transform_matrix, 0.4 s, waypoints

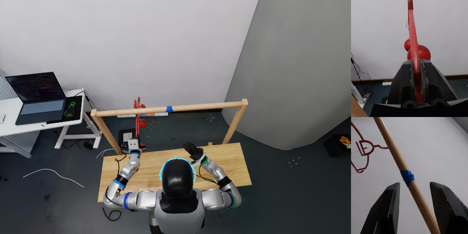R 273 -44 344, 53 72 45, -15 -44 89, 34. L 359 231 287, 99 4 -9, 4 -100 0, 8. Camera -146 10 1238, 55 0 -83, -2 -100 -1
right matrix: -0.835 -0.154 0.529 0.273 0.537 -0.438 0.721 -0.044 0.121 0.886 0.448 0.344; gripper: 0.034
left matrix: 0.094 0.041 0.995 0.359 0.003 -0.999 0.041 0.231 0.996 -0.001 -0.094 0.287; gripper: 0.008

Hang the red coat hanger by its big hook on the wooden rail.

right matrix: -0.834 -0.153 0.530 0.273 0.538 -0.437 0.721 -0.044 0.121 0.886 0.447 0.344
left matrix: 0.085 0.053 0.995 0.358 0.006 -0.999 0.053 0.233 0.996 0.001 -0.085 0.305; gripper: 0.000
